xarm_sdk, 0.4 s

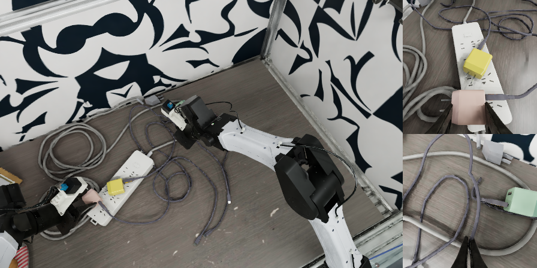R 566 -120 36, 58 28 -77, 45 -89 1, 4. L 465 201 69, 24 -70 -67, -95 -31 -2, 42. Camera 164 -9 776, 43 -20 -88, -45 -89 -1
right.set_servo_cartesian([566.0, -119.9, 36.3, 179.6, -40.0, 26.9])
right.set_gripper_position(34)
left.set_servo_cartesian([465.4, 200.5, 69.1, -177.9, -47.6, -73.6])
left.set_gripper_position(372)

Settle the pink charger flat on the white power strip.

right.set_servo_cartesian([565.8, -119.8, 36.0, 179.7, -40.0, 26.9])
right.set_gripper_position(0)
left.set_servo_cartesian([466.5, 199.8, 65.0, -178.1, -47.6, -73.6])
left.set_gripper_position(0)
